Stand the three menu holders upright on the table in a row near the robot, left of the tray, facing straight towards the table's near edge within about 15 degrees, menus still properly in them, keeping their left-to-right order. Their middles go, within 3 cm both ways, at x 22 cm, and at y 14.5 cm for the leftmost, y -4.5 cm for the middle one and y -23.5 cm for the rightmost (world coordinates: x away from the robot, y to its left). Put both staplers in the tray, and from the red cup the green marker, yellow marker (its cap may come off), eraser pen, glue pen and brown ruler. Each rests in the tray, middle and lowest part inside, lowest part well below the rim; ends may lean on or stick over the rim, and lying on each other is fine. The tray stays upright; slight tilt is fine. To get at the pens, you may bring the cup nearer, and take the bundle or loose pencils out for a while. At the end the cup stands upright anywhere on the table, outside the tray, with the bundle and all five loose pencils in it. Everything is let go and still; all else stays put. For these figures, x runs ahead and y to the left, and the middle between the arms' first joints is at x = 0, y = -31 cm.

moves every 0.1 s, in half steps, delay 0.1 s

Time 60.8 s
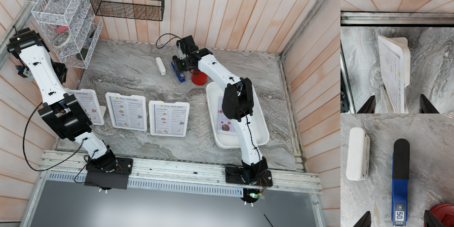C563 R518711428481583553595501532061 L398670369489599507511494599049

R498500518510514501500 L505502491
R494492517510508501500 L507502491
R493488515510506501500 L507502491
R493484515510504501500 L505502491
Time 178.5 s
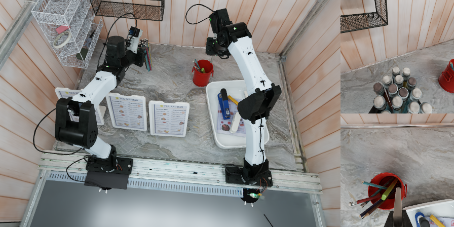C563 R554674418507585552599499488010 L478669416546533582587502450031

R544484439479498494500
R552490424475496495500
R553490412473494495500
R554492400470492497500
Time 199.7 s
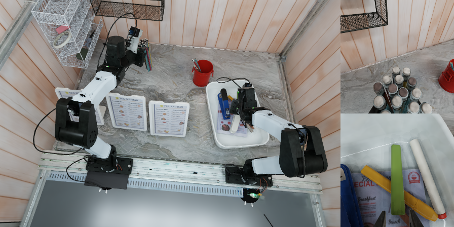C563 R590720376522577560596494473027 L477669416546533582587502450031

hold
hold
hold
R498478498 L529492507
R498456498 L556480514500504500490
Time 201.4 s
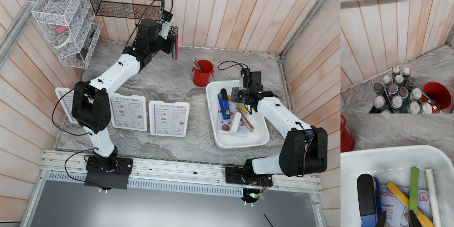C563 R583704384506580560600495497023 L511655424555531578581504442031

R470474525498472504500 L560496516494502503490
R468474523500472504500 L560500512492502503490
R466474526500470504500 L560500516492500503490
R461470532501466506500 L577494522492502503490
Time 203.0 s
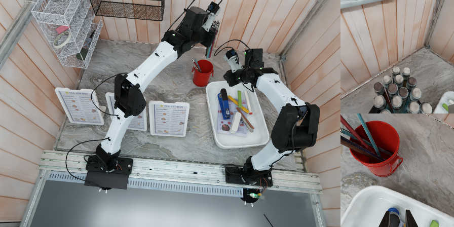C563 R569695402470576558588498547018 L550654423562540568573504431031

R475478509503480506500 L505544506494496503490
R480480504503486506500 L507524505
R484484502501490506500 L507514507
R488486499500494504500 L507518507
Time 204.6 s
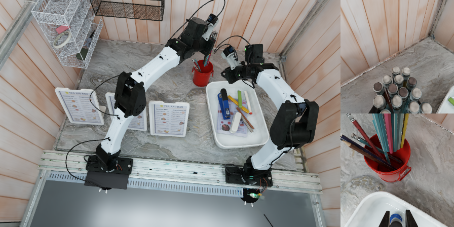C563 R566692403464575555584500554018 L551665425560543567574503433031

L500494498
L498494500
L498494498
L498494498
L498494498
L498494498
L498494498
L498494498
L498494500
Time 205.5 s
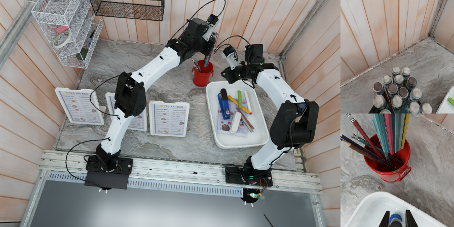C563 R566692403464575555584500554018 L551665425560543567574503433031

L500492500
L500494500
L500494500
L500494500
L500494500
L500494500
L500496500
L502500502
L502508502
L502512504
L504518504
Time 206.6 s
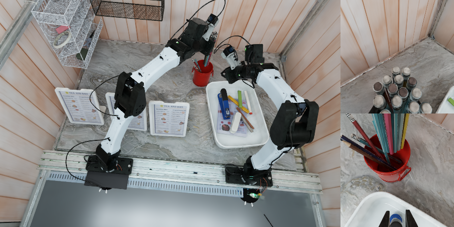C563 R566692403464575556584500554018 L551665425560542568574503433031

L504526504
L504532504
L504530504
L504530504
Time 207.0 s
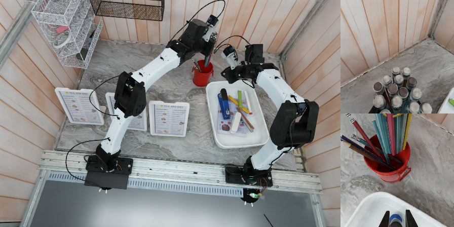C563 R566692403464575556584500554018 L551666425560542568574503433031

L504530504
L504534504
L502536502
L502536502
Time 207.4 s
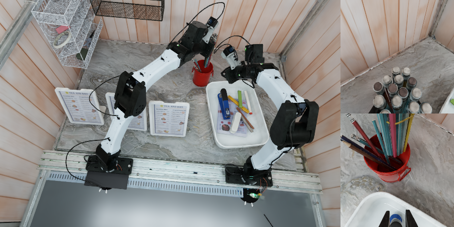C563 R566692403464575556584500554018 L552669425560542568574503433031

L502534502
L502522502
L502520502
L502522502
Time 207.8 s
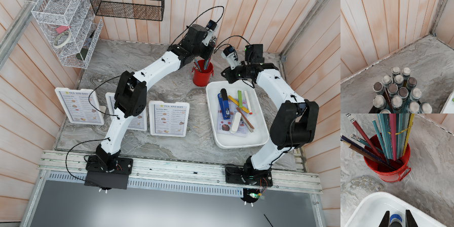C563 R566692403464575556584500554018 L552672425560542568574503433031

L500530500
L500532500
L500532500
L502526500
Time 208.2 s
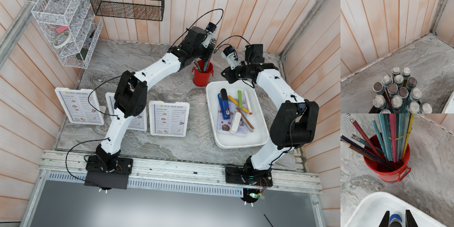C563 R566692403464575556584500554018 L552675425560543568574503433031

L502520500
L500520500
L500522500
L500528498
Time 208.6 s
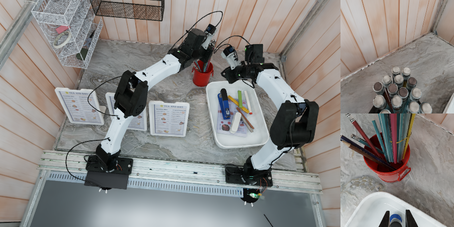C563 R566692403464575556584500554018 L552677425560542568574503433031

L500530498
L500530498
L500526500
L500520500
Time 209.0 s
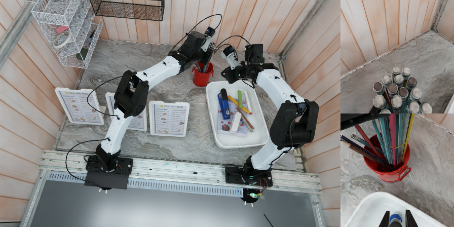C563 R566692403464575556584500554018 L552681425560543568574503433031

L500520500
L500526498
L500530498
L500532498
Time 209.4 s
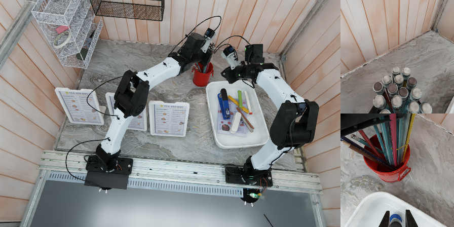C563 R566692403464575556584500554018 L552682425560542568574503433031

L500530500
L500532498
L500528498
L500530498
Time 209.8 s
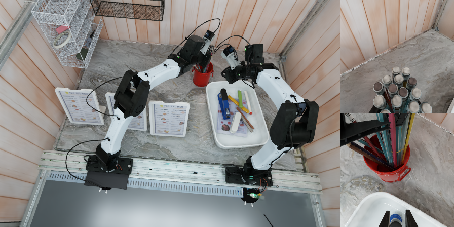C563 R566692403464575556584500554018 L551685425560542568574503433031

L500530500
L500534500
L500538498
L500540498
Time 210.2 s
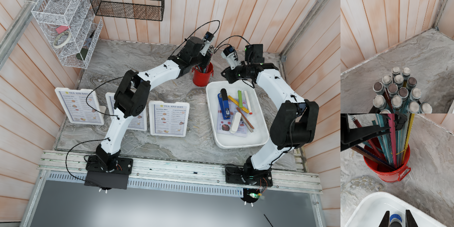C563 R566692403464575556584500554018 L551686425561541568574503433031

L500544498
L500538498
L500540500
L502542500
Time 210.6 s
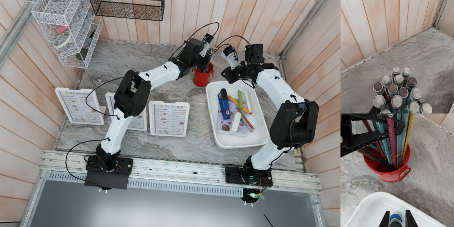C563 R566692403464575556584500554018 L551688425561541568574503433031

L500548500
L500554498496500504490
L500558498494500505490
L500556498495500507490
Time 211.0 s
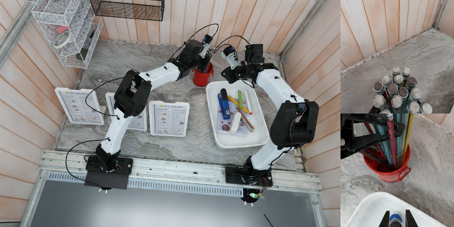C563 R566692403464575556584500554018 L551689425561540568574503433031

L502550500496500504490
L502550500496500504490
L500550500495500507490
L500550498495500507490
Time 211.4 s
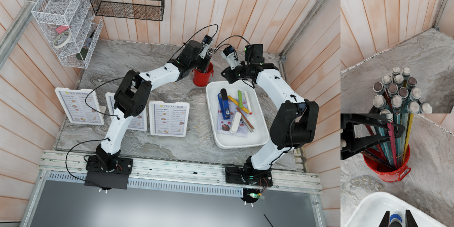C563 R566692403464575556584500554018 L551689425561539569574503433031

L500550498495500507490
L500550500495500507490
L502542500495500507490
L502534500496500504490
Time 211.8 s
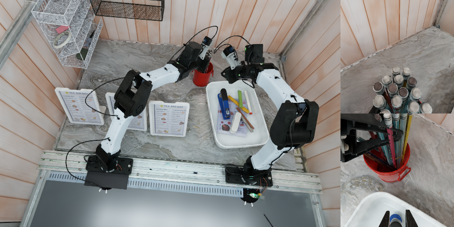C563 R566692403464575556584500554018 L551692425561541568574503433031

L502524500
L502510500
L500508498
L500508498
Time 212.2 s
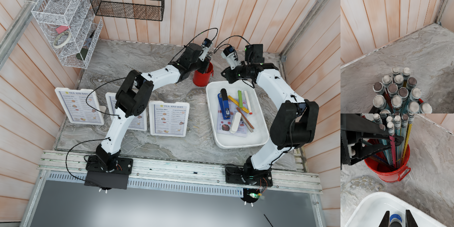C563 R566692403464575556584500554018 L551694425560541568574503433031

L500510498
L500510498
L500508498
L500508498
L500508498
L500508498
L500508498
L500508498
L498508498
L498508498
L498508498
L500506498
L500506498
L500506498496500502520
L498506498498500502520
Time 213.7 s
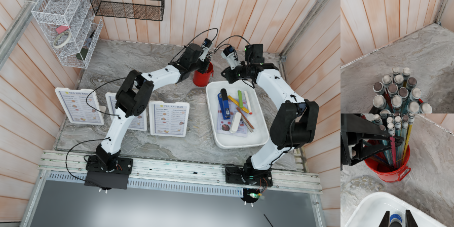C563 R566692403464575556584500554018 L551694425560541568574503433031

L498506498498500502518
L496504500
L496504500
L496502502
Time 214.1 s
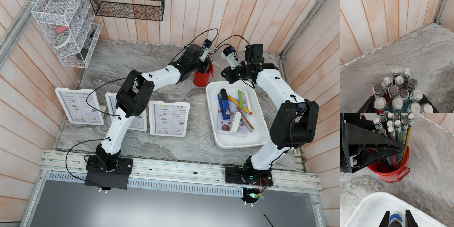C563 R566692403464575556584500554018 L552695425560542568574503433049

L487484489
L478464478
L462442462
L450414449
L446386443504500496500
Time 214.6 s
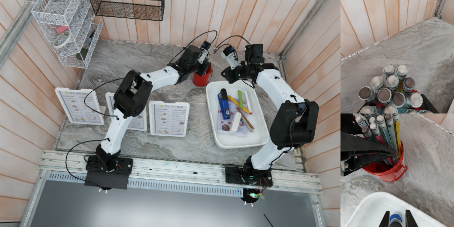C563 R566692403464575556584500554018 L547697420558548566574503433049

L446360443509500491500
L450356449513500487500
L455366454513500487500
L471398471511500489500
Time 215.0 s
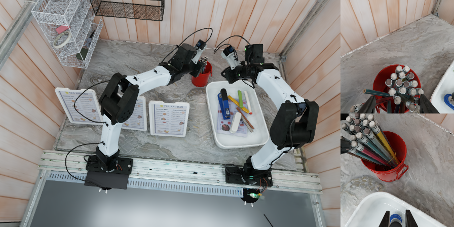C563 R566692403464575556584500554018 L539684411558548566574503433049

L483426488509498491500
L491444495509498491500
L494448499509498491500
L496444498509500491500
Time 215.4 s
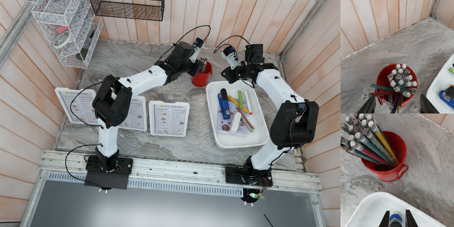C563 R566692403464575556584500554018 L537682409558548566574503433049

L498440500511500489500
L498440500511500489500
L498446500509500491500
L500462502507500493500
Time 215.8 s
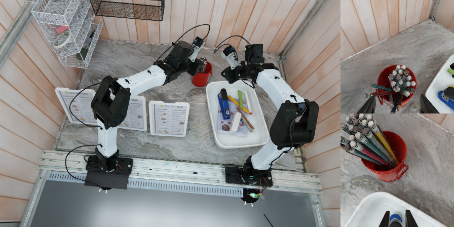C563 R566692403464575556584500554018 L537678409559546567574503433049

L503482506506500495500
L503494506
L503496506
L502500504
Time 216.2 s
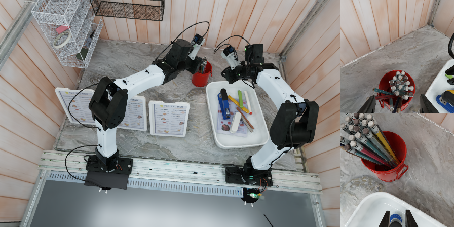C563 R566692403464575556584500554018 L537675409560543568574503433049

hold
hold
L502504502
L502504500
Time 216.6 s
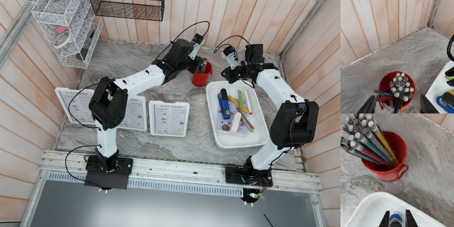C563 R566692403464575556584500554018 L537674409560542568574503433049

L502504502
L502504502
L500504502
L500506500
L500508500
L502508500
L502508500
L500506500
L500506500
L500506500
L500508500
L500506500
L500506500
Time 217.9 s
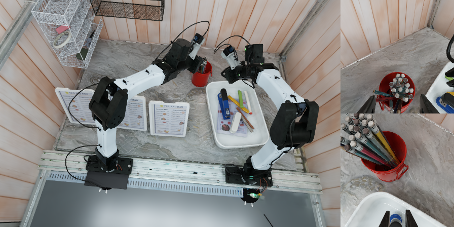C563 R566692403464575556584500554018 L537674409560542568574503433049

hold
hold
hold
hold
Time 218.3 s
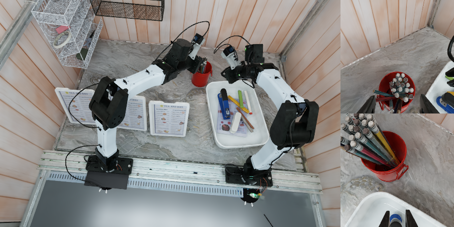C563 R566692403464575556584500554018 L537674409560542568574503433049

hold
hold
hold
hold
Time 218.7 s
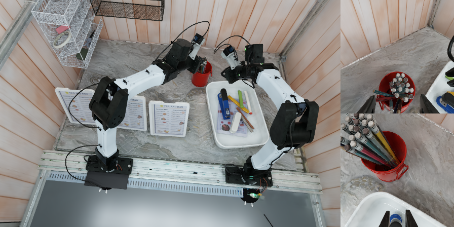C563 R566692403464575556584500554018 L537674409560542568574503433049

done
